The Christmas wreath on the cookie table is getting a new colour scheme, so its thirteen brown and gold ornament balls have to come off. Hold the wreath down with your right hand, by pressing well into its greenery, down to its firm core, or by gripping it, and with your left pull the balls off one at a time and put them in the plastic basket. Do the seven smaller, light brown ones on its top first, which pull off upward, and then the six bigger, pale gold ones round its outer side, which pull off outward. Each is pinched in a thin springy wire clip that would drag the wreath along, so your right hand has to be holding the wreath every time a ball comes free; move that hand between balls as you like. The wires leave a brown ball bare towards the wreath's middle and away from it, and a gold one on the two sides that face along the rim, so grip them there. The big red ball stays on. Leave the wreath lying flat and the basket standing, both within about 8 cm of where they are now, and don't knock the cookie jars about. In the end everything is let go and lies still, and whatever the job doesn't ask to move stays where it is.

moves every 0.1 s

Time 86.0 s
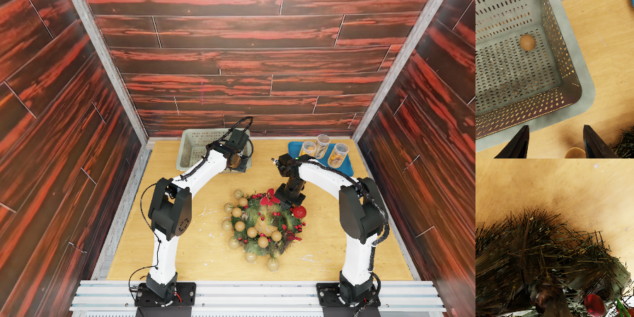C550 R545709355486597483580501439000 L499688398513585552595505468055

R502532501 L505491440488505501500
R502532501 L504492441488505501500
R502532501 L503493441488504501500
R502532501 L503495441489504501500
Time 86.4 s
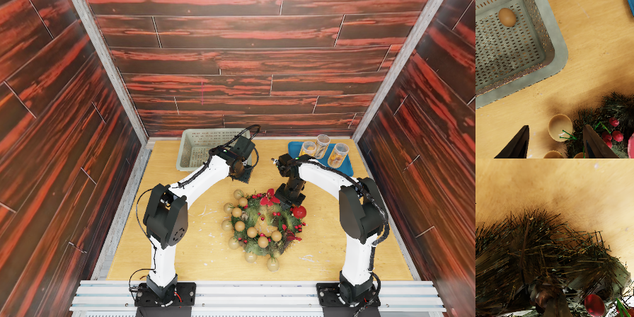C550 R545709355486597483580501439000 L502688383514589543593504462055

R502532501 L503496441489504501500
R502532501 L502505445489503501500
R502532501 L501513450490503501500
R502532501 L499518455491502501500
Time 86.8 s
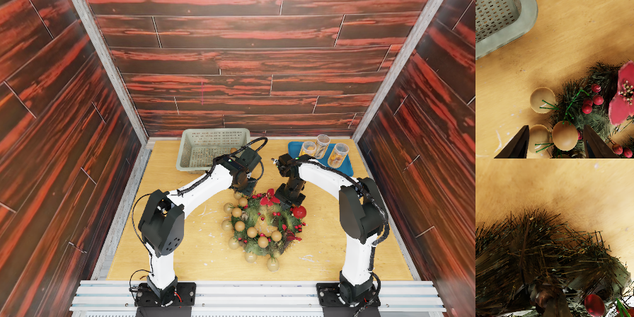C550 R545709355486597483580501439000 L504693368513593534591503458055

R502532501 L498511467493501500500
R502532501 L499508481497500498500
R502532501 L499505491499499497500
R502532501 L498508492
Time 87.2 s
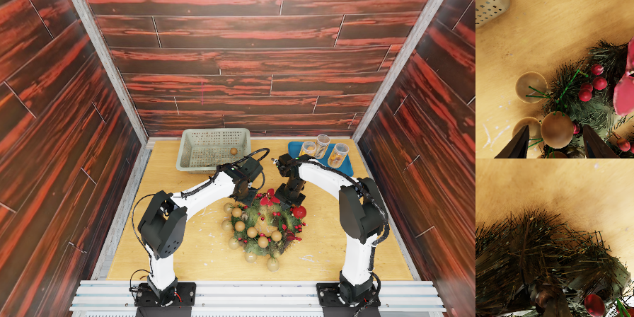C550 R545709355486597483580501439000 L504699363511595530590503457055

R502532501 L498507493
R502532501 L499506494
R502532501 L499505494
R502532501 L499504494
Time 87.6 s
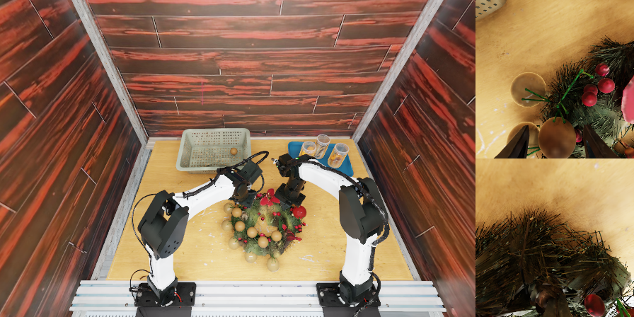C550 R545709355486597483580501439000 L504702363512594531590502457055

R502532501 L498505493
R502532501 L498506493
R502532501 L497506493
R502532501 L497504493
